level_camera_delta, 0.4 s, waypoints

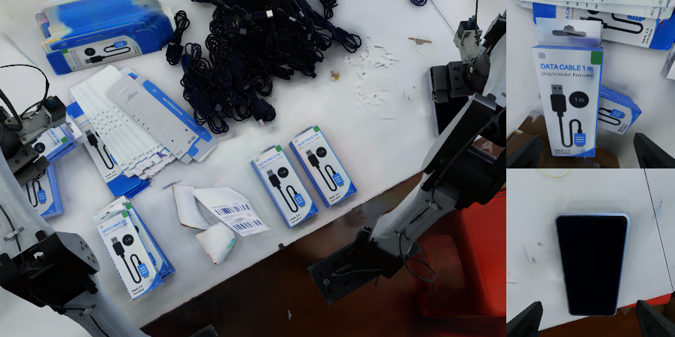R 400 1012 350, -2 100 -2, 100 2 6, 92. L -405 945 213, -1 100 0, 66 1 -75, 87. Camera 1078, 0 98 20, 100 0 0

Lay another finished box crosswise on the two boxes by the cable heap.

R500500501500500500500 L495495503502505501501
